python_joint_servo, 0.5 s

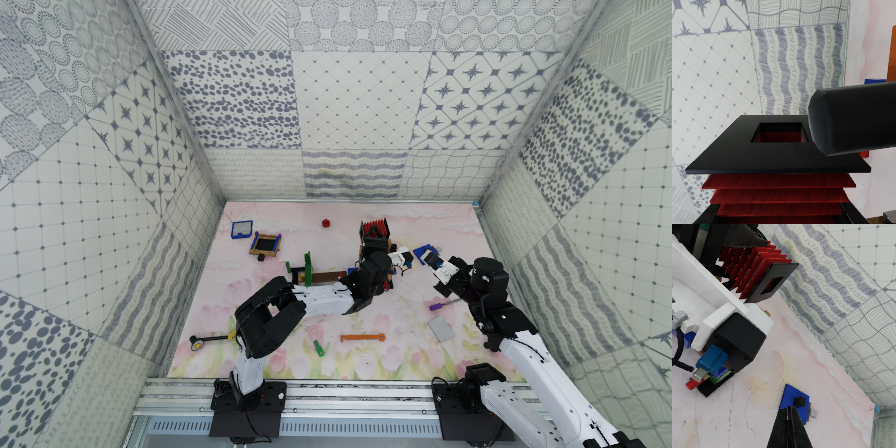R joints 9 49 35 -11 -15 -42, 305 -203 231, 82 41 -40, 57 -63 53, 0. L joints -56 111 68 36 -51 90, 402 -45 222, 99 -8 -11, -10 8 -99, 57. Camera -95 65 906, 62 1 -78, 1 -100 0
right.servo_j([0.166, 0.849, 0.618, -0.189, -0.258, -0.729])
right.gripper.move(0.000)
left.servo_j([-0.973, 1.938, 1.186, 0.637, -0.895, 1.576])
left.gripper.move(0.057)

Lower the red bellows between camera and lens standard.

right.servo_j([0.164, 0.848, 0.633, -0.183, -0.277, -0.729])
left.servo_j([-1.070, 1.966, 1.039, 0.979, -0.965, 1.643])
left.gripper.move(0.016)
